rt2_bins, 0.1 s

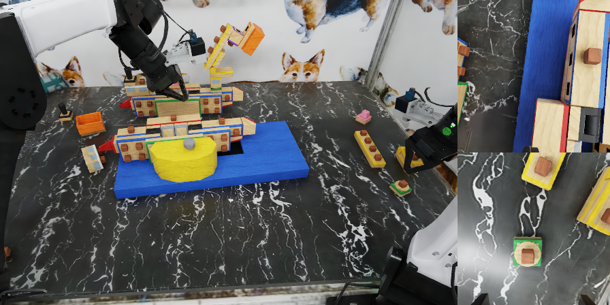R 249 -450 91, 20 5 -98, 36 -93 3, 59. L 442 38 149, 12 -51 -85, -98 -21 -2, 0. Camera -158 -35 505, 74 -4 -67, -6 -100 0

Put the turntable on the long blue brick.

0 127 127 126 127 129 128 91 128 128 128 128 128 128 255
